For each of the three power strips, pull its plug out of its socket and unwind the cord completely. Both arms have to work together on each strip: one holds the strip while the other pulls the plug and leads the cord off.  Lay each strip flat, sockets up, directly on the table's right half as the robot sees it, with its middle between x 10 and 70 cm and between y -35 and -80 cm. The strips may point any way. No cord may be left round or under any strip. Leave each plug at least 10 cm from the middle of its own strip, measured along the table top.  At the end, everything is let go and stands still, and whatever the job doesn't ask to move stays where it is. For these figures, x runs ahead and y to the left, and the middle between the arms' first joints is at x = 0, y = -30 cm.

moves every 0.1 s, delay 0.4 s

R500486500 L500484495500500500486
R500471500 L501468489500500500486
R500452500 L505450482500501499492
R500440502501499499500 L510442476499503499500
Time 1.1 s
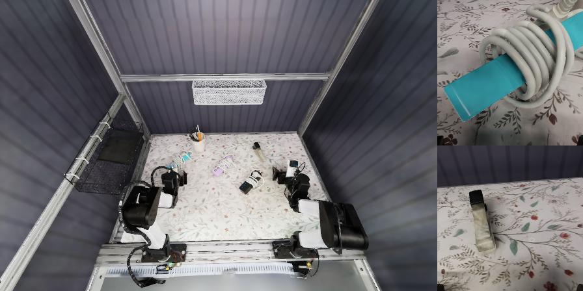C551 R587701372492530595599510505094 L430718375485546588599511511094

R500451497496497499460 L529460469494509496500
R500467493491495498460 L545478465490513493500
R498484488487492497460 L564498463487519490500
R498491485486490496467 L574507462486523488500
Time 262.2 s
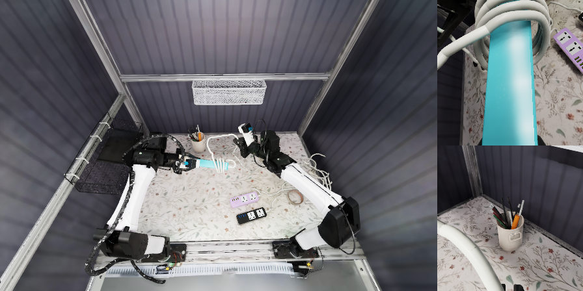C551 R516647380431527567570502571006 L478651346579555525485558420030

R504447472510500509494 L485517498511474528490
R506450473510501508494 L483519503508467524490
R510457477509502508494 L481519505507463521490
R516468482507504506494 L479517504507459515490
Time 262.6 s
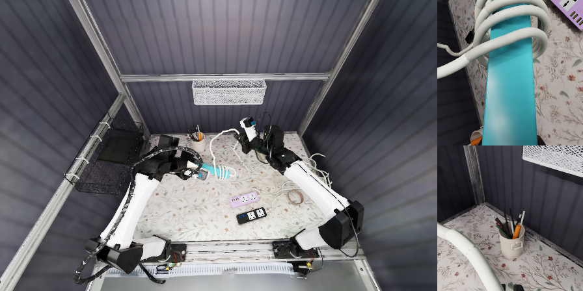C551 R517638377430525567570503572006 L480652342558571540468565431030

R521475484506505505494 L477515503508457511490
R529487485503507503494 L478515503509456506490
R535497485501508501494 L478515503510455502490
R543512487499510499494 L479514503512457497490
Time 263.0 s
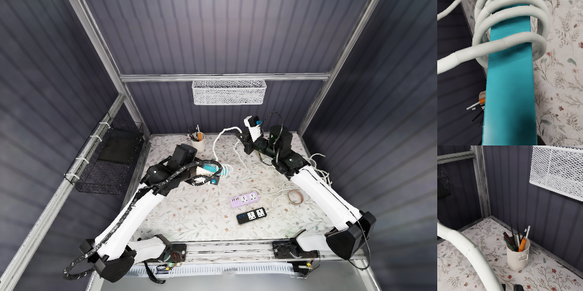C551 R517627370428517568569502572006 L481653342531573561472569433030

R546523486496510497494 L479512502515458493490
R546536486494510495494 L480509501519463488490
R545545487493509493494 L482506501522467485490
R539557490492508492494 L485503501525475480490
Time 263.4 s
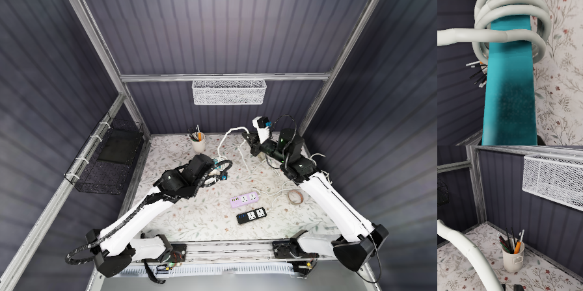C551 R525624366432514572572502569006 L480653344505565575497576435030

R533564494493506492494 L486496501528481476490
R521568500495503493494 L488490500529491470490
R512568506497501495494 L492485501529499466490
R502563514499498496494 L498484502525510464490
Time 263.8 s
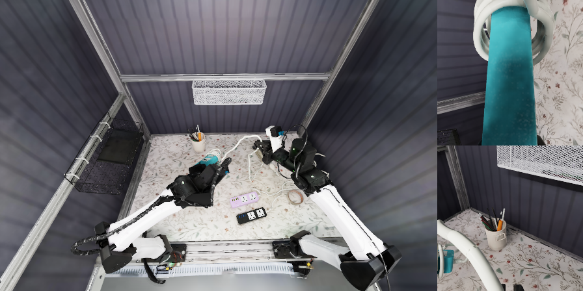C551 R540635362441522578580504560006 L478657345488554583526583450030

R496559520501497497494 L504484503521519464490
R490548527503496498494 L509485503514530465490
R488539529504496499494 L516487500510539468490
R487524532506496499494 L522490497503548473490
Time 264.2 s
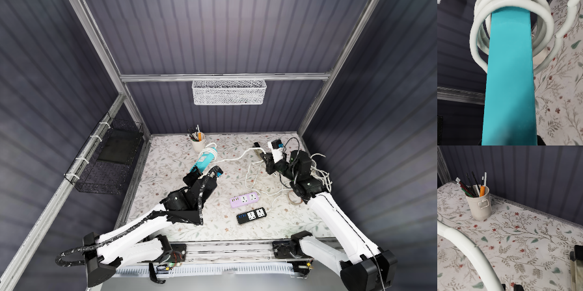C551 R547657363448533578584504554006 L474657344495535593553580473030

R487515533506496500494 L529495492499556477490
R489502536507496500494 L534501486493562485490
R490489540508496500494 L536506480489567489490
R494481530509497501494 L533507477490555494490
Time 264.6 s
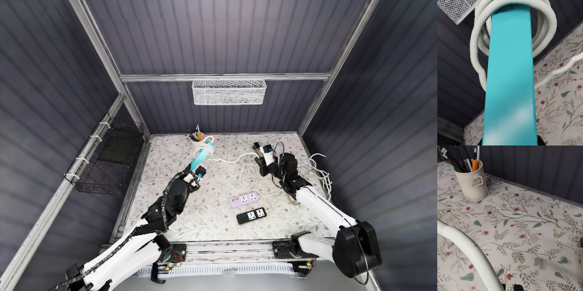C551 R545676371447539575583505556006 L469653346523518596574560471030

R497482516509498501494 L529500475494542495490
R498487504507498501494 L524498475497529497490
R499491501505498500494 L519496476500519498490
R499493501505498500494 L511498484500512500490
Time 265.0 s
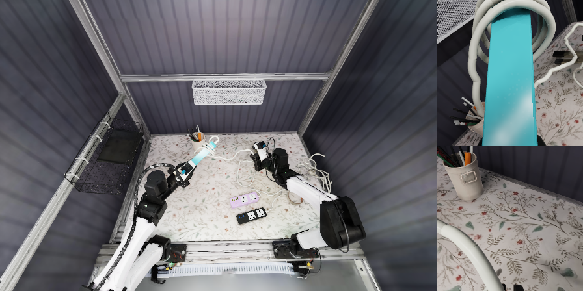C551 R541682382446540574582505557006 L471652348560516578566547440030

R499493501504498500494 L507500489500507500490
R499494501504498500494 L505501492499505501490
R500496501 L503502494499503501490
R501498500 L502502497
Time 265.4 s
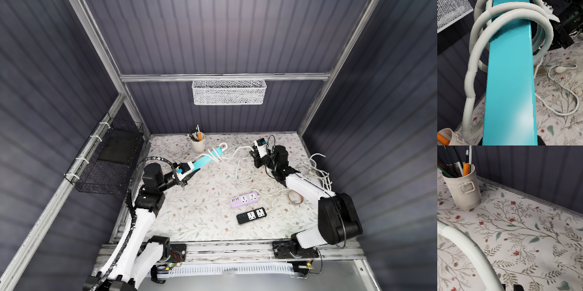C551 R541680384445537575582504558006 L476652345578515560550541424030

L501502498
hold
hold
R500502499
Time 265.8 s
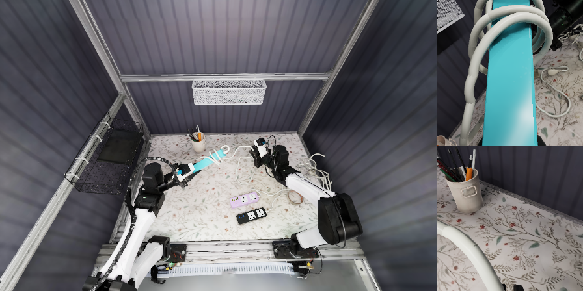C551 R541678385444535575580502559006 L477652343581515556546542422030

R500502499
R500502499
R500502499
R501502499
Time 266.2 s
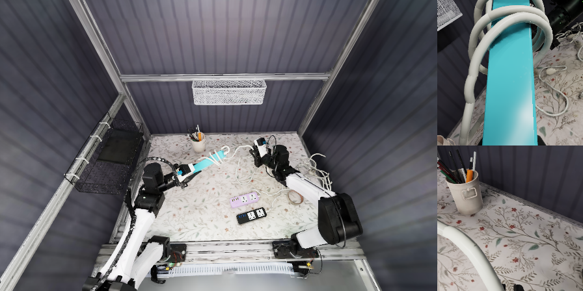C551 R541678385443534575580502560006 L477652342581516556546541421030

R500502499
R501492512 L500501500497513504490
R502483526500501500494 L500501498494525508490
R507465533501502501494 L501502496494533515490
R512453533501503501494 L502508489495536520490
R517439520501503502494 L504518479496532525490
R519432511501503502494 L502521473498528528490
R514427503502502504494 L500523472502521532490
R508421498503501505494 L498525475505514535490
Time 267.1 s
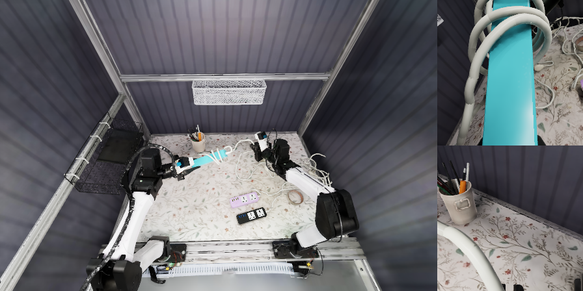C551 R542671392445532577581501558006 L477649347588526540525545415030

R494416494507498508494 L495527480509505538490
R484413492510496511494 L491526489511498539490
R477422487511495512494 L488524495514490539490
R472431483510494512494 L484517499516484539490
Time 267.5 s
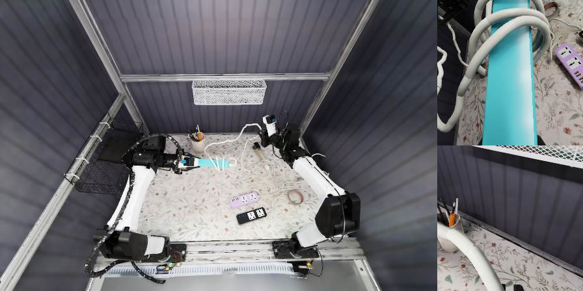C551 R548648398447525581584500555006 L479649345584549523490555417030

R476442474509495511494 L482515503516478536490
R485445467509497510494 L480516508514472534490
R499451461509500509494 L478519512511466529490
R508452455509502508494 L477518515509461525490
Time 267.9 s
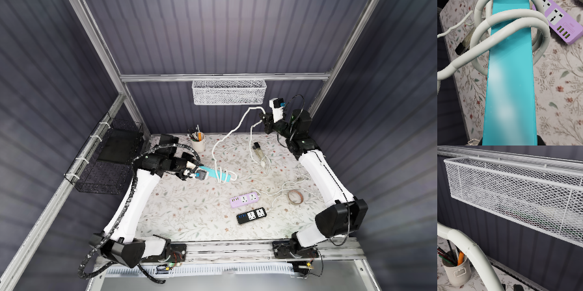C551 R545622397443510582582499557006 L481654340562572530465560428030

R520465458507505506494 L477516515509457518490
R526478464504506505494 L478515514508455514490
R537497473500509502494 L479512511510454506490
R547510479497511501494 L479507509513454500490
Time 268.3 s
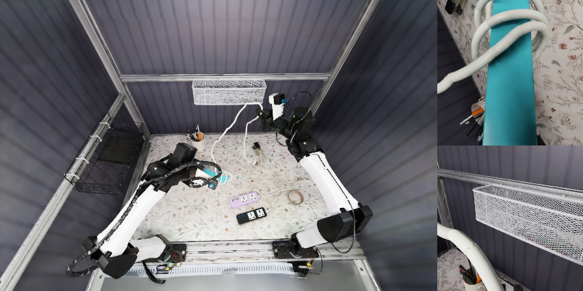C551 R540610388439501579579501561006 L481656339532579552459561432030

R556524483493512498494 L480501508519455493490
R558535483490512497494 L481499508523457488490
R556550486487511495494 L483500508526461483490
R552561488484510493494 L485497509530465479490
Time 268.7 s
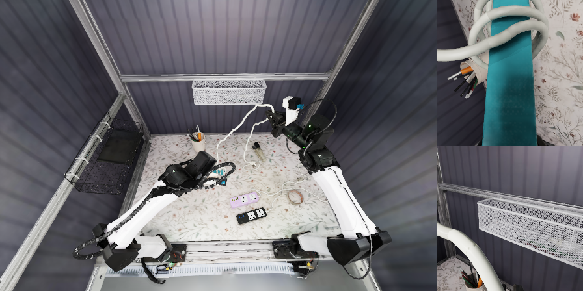C551 R548604376443495582582500557006 L480659341503576564478563426030

R537572492480507487494 L487488509532474475490
R524578494478505482494 L489478509532481473490
R498584493475501472494 L492470510525492474490
R481589492472499464494 L498465511519501477490
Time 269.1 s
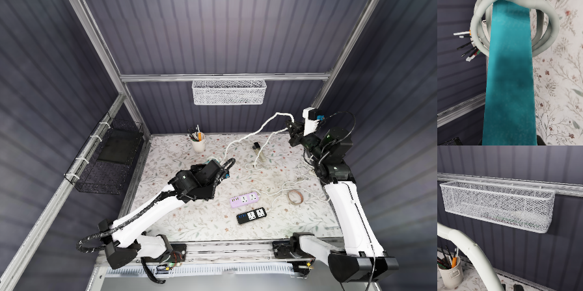C551 R569615372458503591591502542006 L478659343487564575511577437030

R467592491470498456494 L502466512512509481490
R465599492468498451494 L506471511506515485490
R472602492468501450494 L511476510502520489490
R482598491471503450494 L514479508500523491490
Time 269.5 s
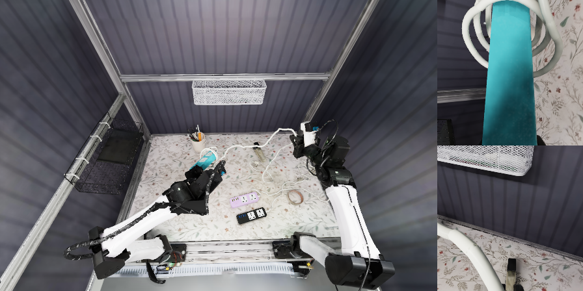C551 R576636371467528590593493536006 L475654343490548587537583458030

R496592491478505459494 L515478507500523491490
R504587491484505468494 L514473505501523489490
R511584491490504479494 L514471503502522489490
R509582492493503487494 L513471502502521489490
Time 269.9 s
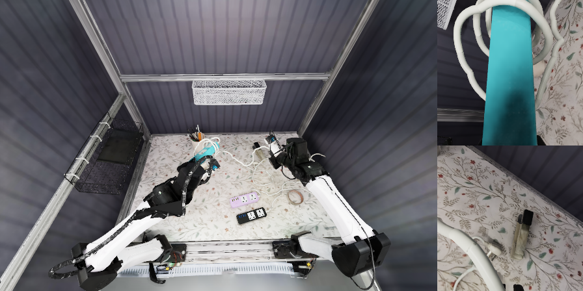C551 R558664370479563575580466550006 L475645345509543590545579458030

R503572496496501493494 L513474501502519490490
R498559501500500497495 L512477501502517491490
R495543506 L511483501501514493490
R495539504 L510487502501511495490
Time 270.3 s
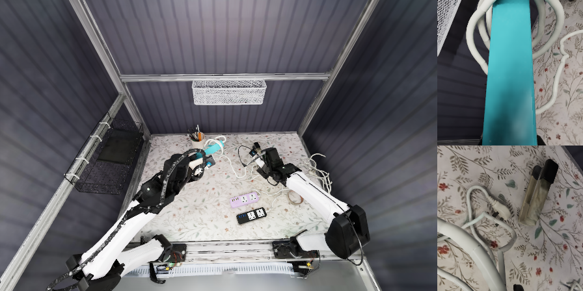C551 R557691368502577564569452555006 L477639347530544585542574447030

R494528504 L508491503501508496490
R494521504 L506494504500506497490
R495513503 L504497505500504498490
R496509501 L503497505
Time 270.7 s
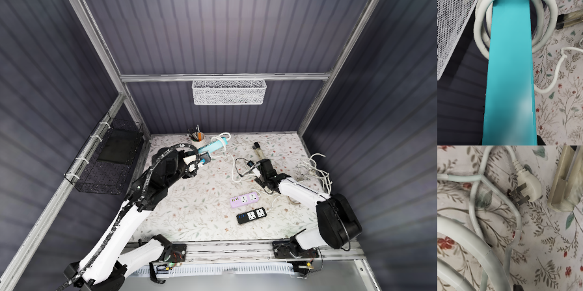C551 R559711366507579561567451556006 L478633347545540580540571442030

R497506500 L502498505
R497506498 L501498506
R498507497498499498495 L500498506
R498507496497499498495 L500498506
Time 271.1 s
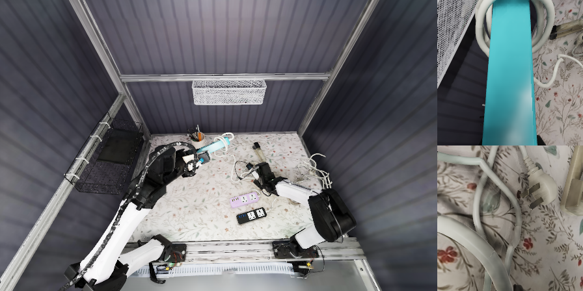C551 R558716367506577563568451554006 L480631346551539577538570440030

R499507496497499498495 L500497504
R500505497 L500496502
R501503498 L500495501
R501502498 L500496501
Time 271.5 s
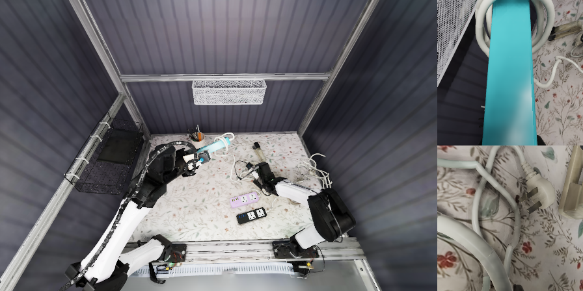C551 R557717368505577564568450554006 L480632347551539576538569439030

R501501498 L500497501
L500498500
hold
hold
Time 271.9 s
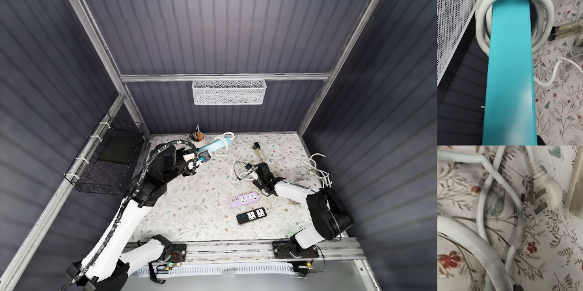C551 R557718367505577563567451555006 L480631347551539576538569439030

hold
hold
R500498502
R500498502
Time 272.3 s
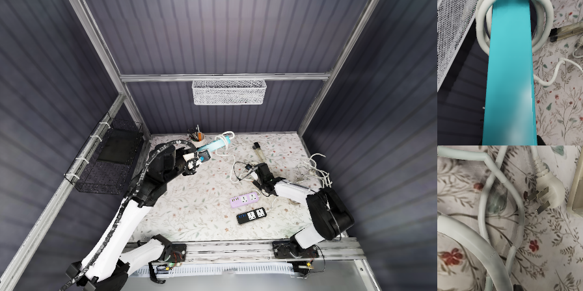C551 R557718367506578562567451556006 L480631348551538577538570440030

R500498502
R499498502501500500540
R500498502501500500540
R499498502501500500527
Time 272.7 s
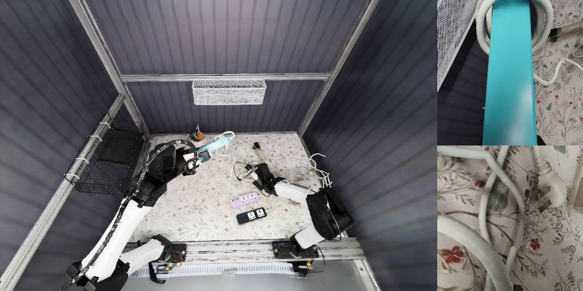C551 R557718366506578562567451556006 L480631348551538577538570440030

R499498502
R499498502
R499498502
R500498502
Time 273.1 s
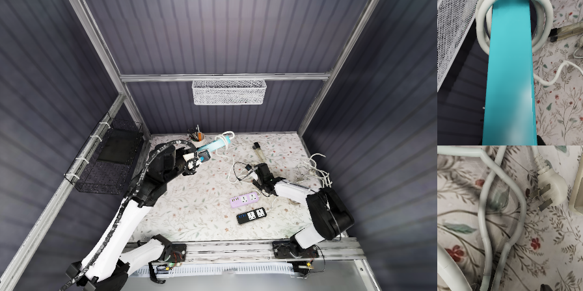C551 R557719366506579561566451556044 L480631348551538577538570440030

R499487492
R498475482501500501500
R496461470503500504500
R496451463504501507500
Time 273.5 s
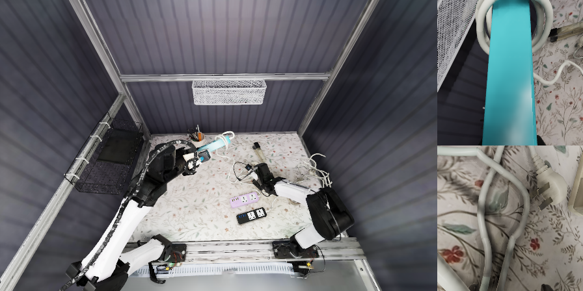C551 R557718366506579562566451556044 L480631348551538577538570440030

R495455458507501515536
R495467454507500520536
R492478454509499528518
R485479459512497534500
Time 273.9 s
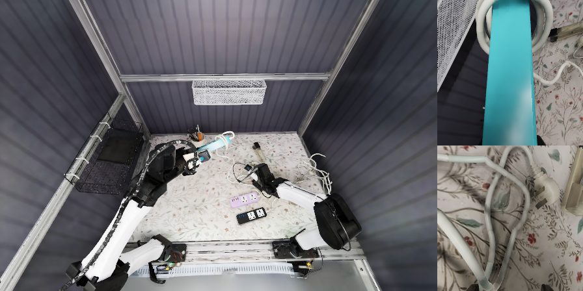C551 R555710362503576564566450556044 L480631347551538577538570440030

R479477465516496540500
R474471470519495543500
R470466473520494545500
R469462475521493546500
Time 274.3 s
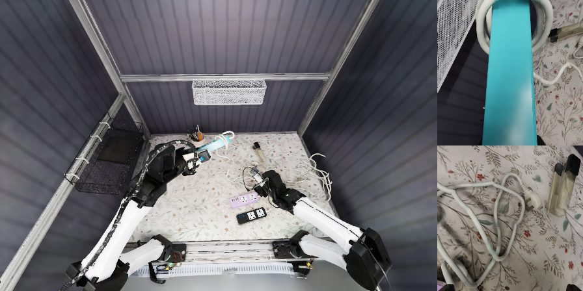C551 R553696350488566574574457551079 L480631347552538577538570440030

R461462481521491543500
R456463486521490540500
R449464495520488534500
R449464501520488531500
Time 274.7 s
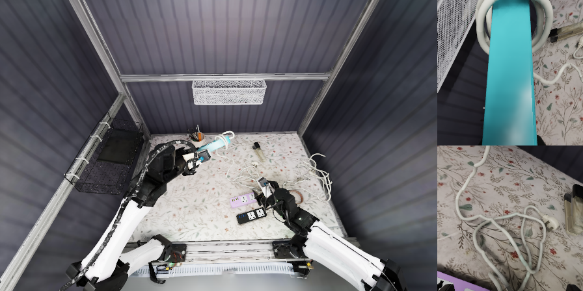C551 R547690338463543583584477549079 L480631347552538577539570440030

R454458504520489529500
R457451501521488529500
R473446497519490526500
R487446496516494522500
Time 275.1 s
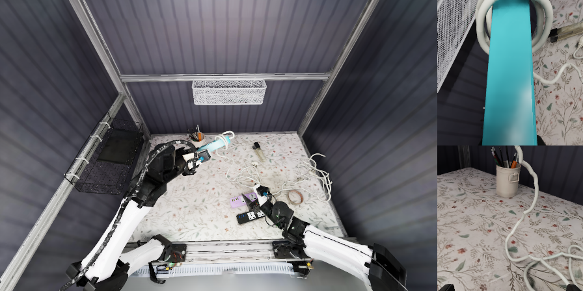C551 R532688334443519580580493559079 L480631347552538577539570440030

R497452495513496518500
R500468495508497511500
R500480495505497507500
R500486495504497505500
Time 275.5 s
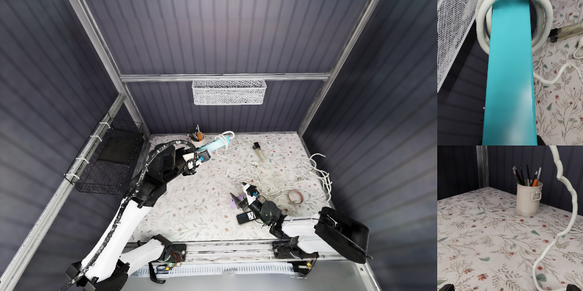C551 R519687336435504576576498565079 L480631347552538577539570440030

R500489496503498504500
R501493497502499503500
R501497498
hold
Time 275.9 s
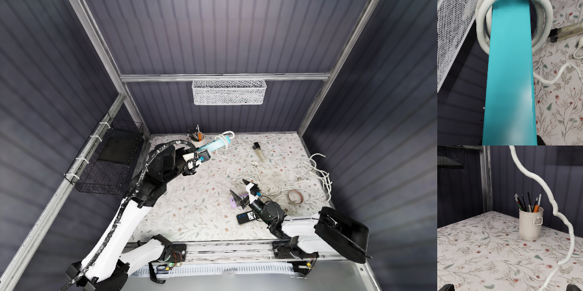C551 R519680335434492575575500566079 L480631347552538577539570440030

R500503499
R500504500
R500505500
R500504500
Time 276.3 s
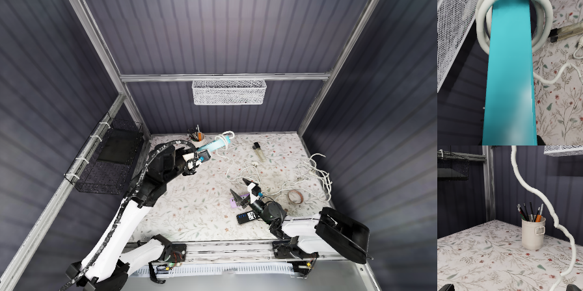C551 R519676335434488574574501567079 L480631347552538577539570440030

R501504500
R501504500
R501504500
R500503500
R500503500
R500502501
R499501512503501496500
R498499523506501492500
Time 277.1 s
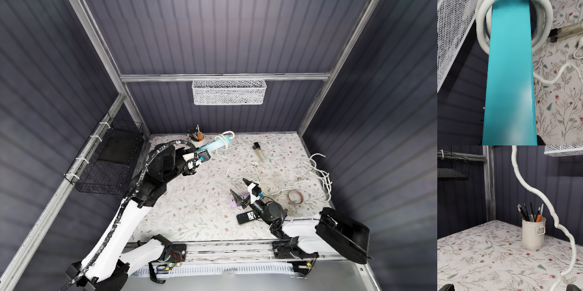C551 R519677334433488574574501567079 L480631347551538577539570440030

R496496535510502488500
R493489542514502486500
R491491530512500488500
R491494530512499487500
R491496533512499485500
R492495537512500486500
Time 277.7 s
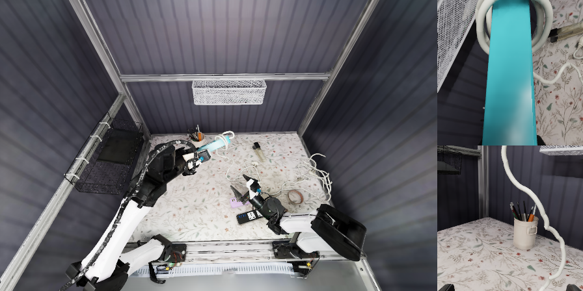C551 R519677342435489575576494565079 L480631347551538577539570440030

R487494538511500487491
R481495535509499489491
R481497531507499490494
R482498528505500493500
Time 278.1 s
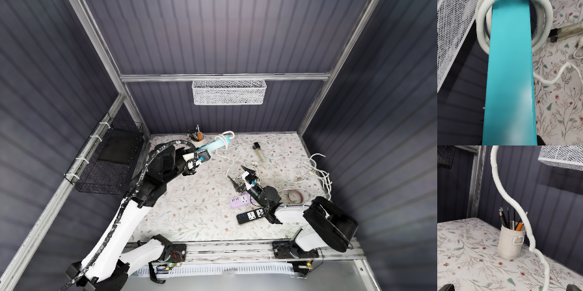C551 R518674352435488575575478562079 L480631347551538577539570440030

R485500524503500495500
R485501522501501496500
R488501519501501497500
R490500516
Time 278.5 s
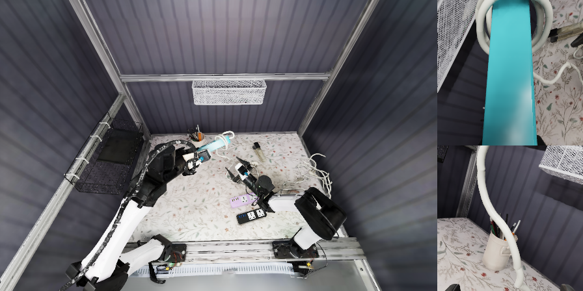C551 R512672362433487573573467560071 L480631347551538577539570440030

R492501515
R492501513
R493500513
R493500513
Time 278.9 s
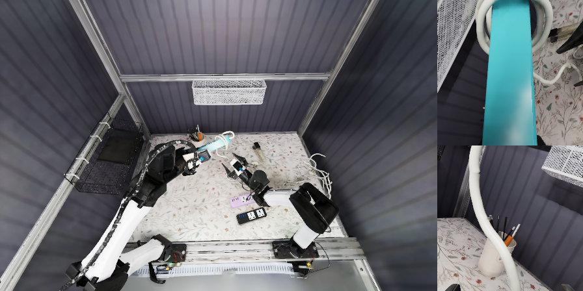C551 R508671368433487573572464560071 L480631347551538577539570440030

R492501513
R494502511
R496502508500500498460
R497502506500500498460
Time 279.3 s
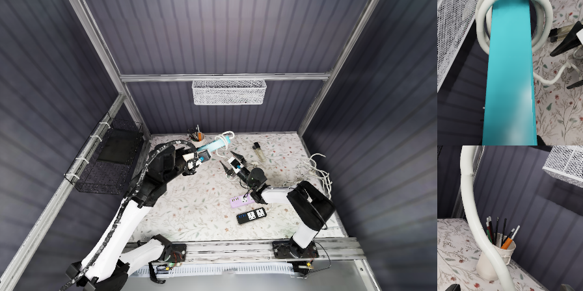C551 R506671370433488573572463559071 L480631347551538577539570440030

R498501506500501499460
R498500506501501499468
R498499506501501499478
R499499505501501500493
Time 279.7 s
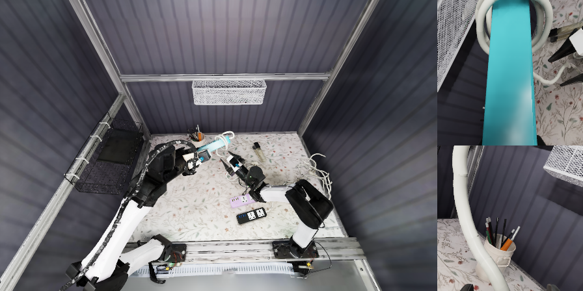C551 R505671372433488573571463560042 L480631347551538577539570440030

R500498503501500500494
R500498502501500500494
hold
hold
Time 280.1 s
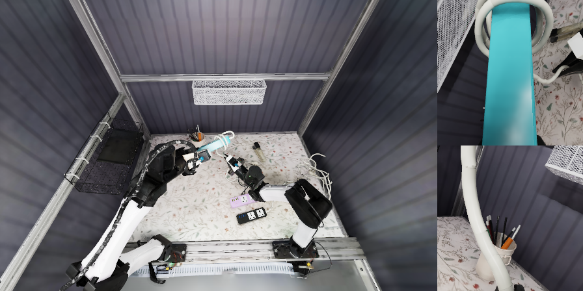C551 R504672373433489573571463560007 L480631347552538577539570440030

hold
hold
hold
R509498500491500500494 L499513497497507494490
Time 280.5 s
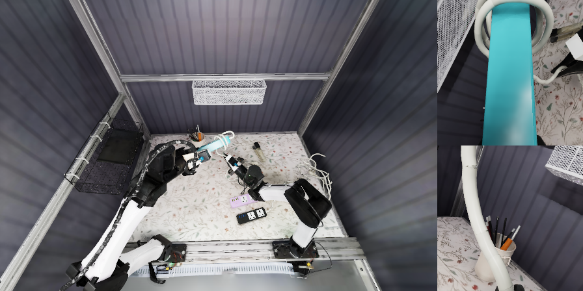C551 R504671373433489573571462559007 L480631347552538577539570440030

R518497500481500500494 L498525494493514487490
R531493500469500500494 L499539490489523479490
R539486498462501502494 L506543485487532473490
R537484500460500502494 L512539481487540475490
R531491500459498502494 L515533478487545478490
R519496503466497501494 L517516479492545491490
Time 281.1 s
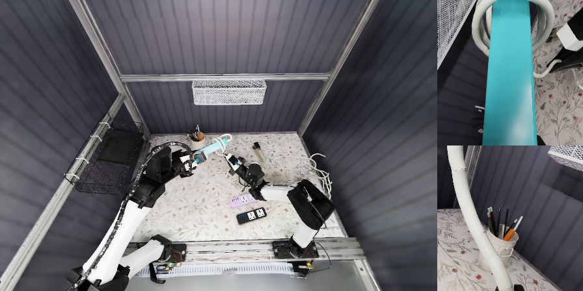C551 R506673374433498574571467563007 L477637348556538574541564435030

R511499504472497500494 L516508478496544502490
R503489504481497500494 L512498478502538514490
R499477508488497501494 L508494476507532521490
R498467505493498502494 L504501473510523526490
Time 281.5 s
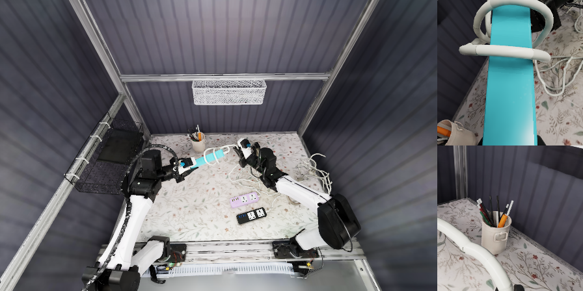C551 R518661379435517574573488567007 L474653346580535549533543416030

R501461503495499502494 L503509474510516531490
R504457495497501504494 L499514479512507534490
R506453491500502505494 L496514485513500535490
R509454486502504507494 L492513487514492534490
